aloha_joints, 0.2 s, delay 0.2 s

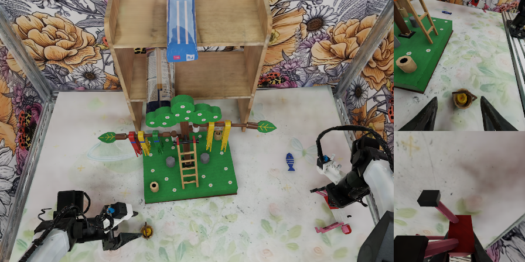R joints -21 98 70 -65 0 -44, 270 -409 74, -4 1 -100, 38 -93 -3, 25. L joints 6 74 27 -29 61 69, 211 176 81, 20 -86 -47, -96 -27 8, 58. Camera -8 14 926, 53 -2 -85, -2 -100 1
[0.100, 1.291, 0.479, -0.513, 1.059, 1.199, 0.63, -0.359, 1.714, 1.225, -1.129, 0.003, -0.763, 0.27]

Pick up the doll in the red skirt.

[-0.073, 0.945, 0.385, -0.200, 0.975, 0.473, 0.62, -0.289, 1.646, 1.159, -1.056, -0.198, -0.319, 0.15]
